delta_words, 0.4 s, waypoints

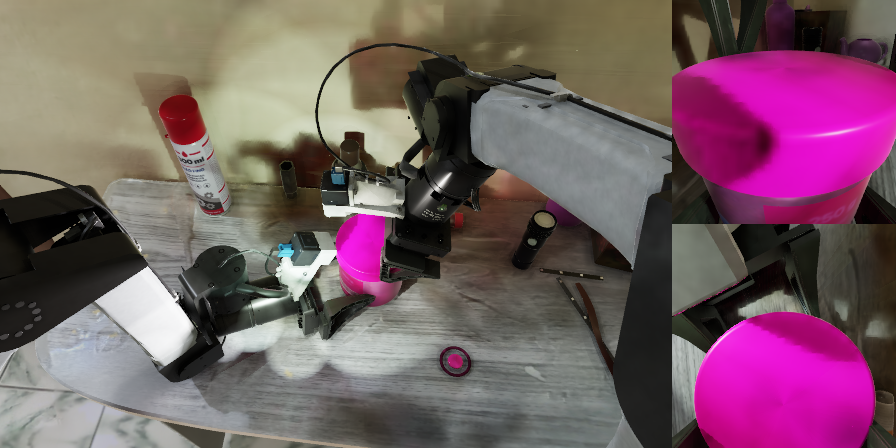R 50 496 316, -36 93 4, 10 0 99, 88. L 6 561 311, 93 10 34, 34 1 -94, 79. Camera 595, -3 82 57, 100 4 0

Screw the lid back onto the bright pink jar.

R left 2 down 1 near 9 tipnear 2 cw 25 tipright 1 close 40 L right 0 tipaway 0 close 40
